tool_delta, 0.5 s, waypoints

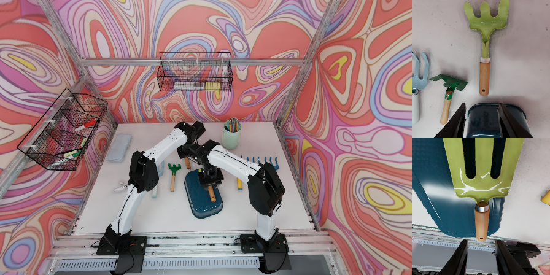R 22 772 339, 5 98 -17, 97 -1 25, 37. L -106 801 528, -14 98 15, 96 9 27, 44. Camera 899, 0 77 64, 100 0 0

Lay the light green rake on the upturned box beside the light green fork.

R496501484501502500501 L502500496499501500499
